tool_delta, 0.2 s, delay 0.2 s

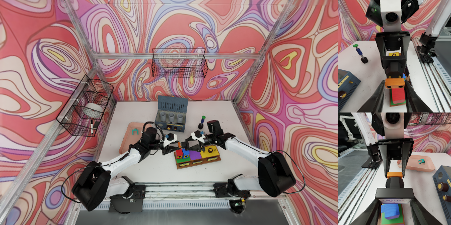R 110 710 335, -95 29 -12, -12 1 99, 52. L 48 702 328, 95 29 11, 10 3 -99, 33. Camera 886, 0 77 64, 100 0 0

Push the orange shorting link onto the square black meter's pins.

R505498502502501499484 L504502509499502500484
